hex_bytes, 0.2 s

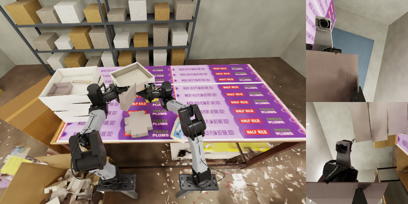R -108 587 573, -100 -7 -2, -7 98 -16, 0. L -156 509 547, 83 -2 56, -19 -95 26, 1. Camera 860, -2 76 65, 100 2 0

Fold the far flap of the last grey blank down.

81880980D8087EE813FFF800800800800800800FFF
